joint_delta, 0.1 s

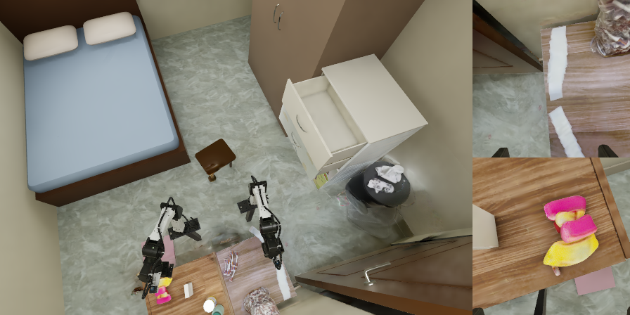R joints -31 76 98 -83 -6 -12, 248 -380 396, 47 -17 -87, -31 -95 2, 94. L joints -11 86 99 -70 -12 0, 356 217 376, 55 11 -83, -7 -98 -18, 59. Camera 319 6 1778, -37 14 -92, 35 94 0

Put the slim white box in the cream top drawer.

R378484499500499500500 L358559517612347407499
